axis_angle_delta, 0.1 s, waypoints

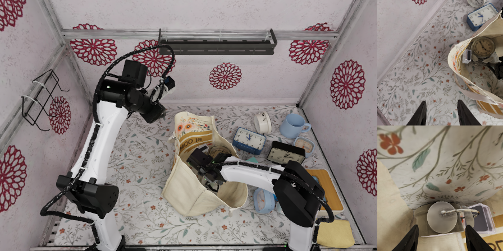R 315 -48 60, 51 -14 -85, 42 90 11, 60. L 402 157 334, 49 -36 -80, -76 -63 -18, 41. Camera -128 62 891, 64 -1 -77, -1 -100 0

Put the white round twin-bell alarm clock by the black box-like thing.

right position: 2.1 -0.3 -2.1; rotation: -0.46 0.44 -0.77 3.3; gripper: 6.1
left position: 0.0 0.0 0.0; rotation: 0.69 -0.62 0.37 0.6; gripper: 4.1
